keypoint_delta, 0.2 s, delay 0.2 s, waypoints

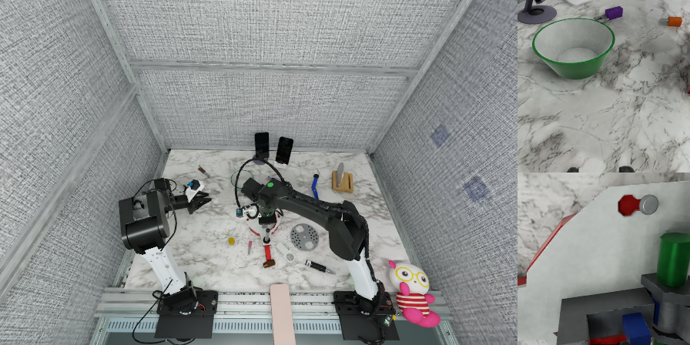R 46 807 397, 0 99 17, -7 -16 98, 0. L -205 808 489, 81 39 44, 47 1 -88, 23. Camera 882, 2 79 62, 100 -2 0

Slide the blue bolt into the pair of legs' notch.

R499508498496499502494499502 L501500500497502503502502495
